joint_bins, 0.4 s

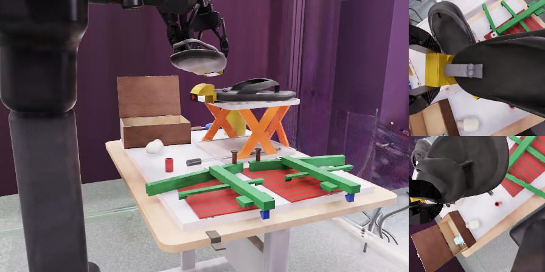R joints -86 -56 66 -130 24 -62 64, 302 -77 333, 23 41 -88, -74 66 11, 6. L joints -97 33 -92 -120 -6 55 -85, 443 47 287, 19 -3 -98, -83 52 -17, 54. Camera 0 -954 336, 37 90 -24, 92 -38 0

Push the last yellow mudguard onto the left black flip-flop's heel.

128 128 128 128 128 128 128 0 124 124 125 126 133 134 131 35
